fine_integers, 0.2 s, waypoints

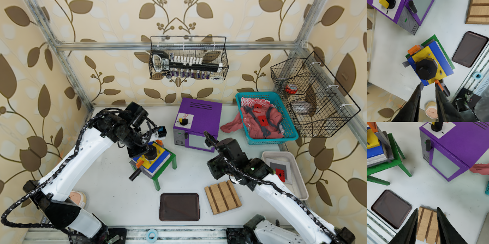R 241 -150 195, 53 34 -78, 54 -84 0, 32. L 268 121 262, 24 -17 -95, -92 -36 -17, 25. Camera -123 -40 907, 63 1 -78, 0 -100 -1
24097,-14954,19511,-26820,-7874,-9477,3238,26847,12088,26160,25415,-17790,4720,2532

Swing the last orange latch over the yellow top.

24096,-14953,19504,-26832,-7877,-9455,3274,30279,9491,26028,19928,-25002,4834,2614
